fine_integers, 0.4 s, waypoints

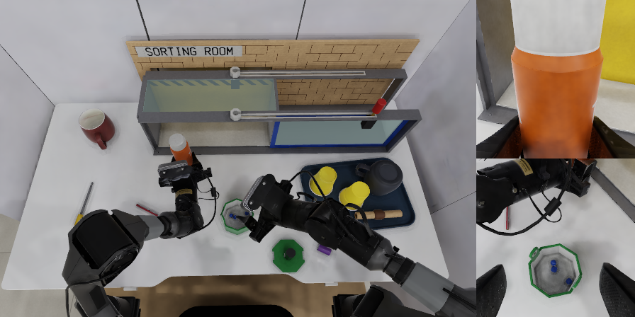R 219 -32 197, 37 58 -72, 85 -53 1, 72. L 393 150 83, 94 15 -30, 18 -98 9, 50. Camera 2 2 868, 45 -1 -89, 0 -100 1
21850,-3238,19677,-22946,-12880,-9272,7187,39324,14990,8337,-24772,-3083,-18396,4966

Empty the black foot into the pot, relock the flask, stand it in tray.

22221,-2876,19535,-22894,-12795,-9382,7244,38122,11468,9304,-30446,-8984,-15424,3958
